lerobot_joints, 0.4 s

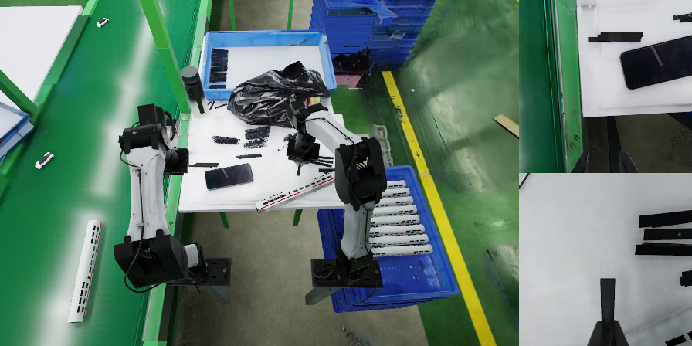R joints 20 114 90 -66 0 31, 351 -100 70, -1 1 -100, -19 -98 -1, 8. L joints 12 72 76 -78 3 12, 243 272 214, 29 0 -96, 0 -100 0, 24. Camera -172 25 921, 49 2 -87, 1 -100 -1
{"right_j1.pos": 20.3, "right_j2.pos": 114.2, "right_j3.pos": 89.9, "right_j4.pos": -66.0, "right_j5.pos": -0.2, "right_j6.pos": 30.9, "right_grip.pos": 8, "left_j1.pos": 12.2, "left_j2.pos": 71.9, "left_j3.pos": 76.2, "left_j4.pos": -78.1, "left_j5.pos": 3.4, "left_j6.pos": 11.6, "left_grip.pos": 25}

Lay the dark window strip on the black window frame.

{"right_j1.pos": 30.1, "right_j2.pos": 106.3, "right_j3.pos": 86.6, "right_j4.pos": -70.6, "right_j5.pos": -0.4, "right_j6.pos": 71.5, "right_grip.pos": 7, "left_j1.pos": 12.2, "left_j2.pos": 71.9, "left_j3.pos": 76.2, "left_j4.pos": -78.1, "left_j5.pos": 3.4, "left_j6.pos": 11.6, "left_grip.pos": 25}
